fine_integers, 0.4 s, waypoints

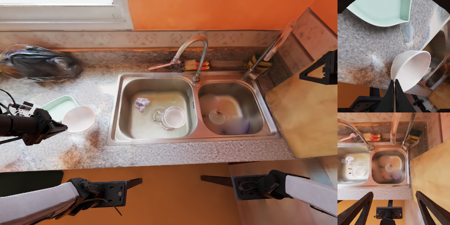R 273 -353 515, 50 0 -87, 0 -100 0, 92. L 228 435 300, 27 -28 -92, 64 -66 39, 3. Camera 62 56 748, 44 -4 -90, -4 -100 2
27264,-35339,51512,-30318,91,-8121,9200,22813,43546,30028,25609,10431,2053,348

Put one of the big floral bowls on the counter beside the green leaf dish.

27263,-35336,51518,-30317,91,-8123,9200,22734,44201,30385,25092,9652,2351,0
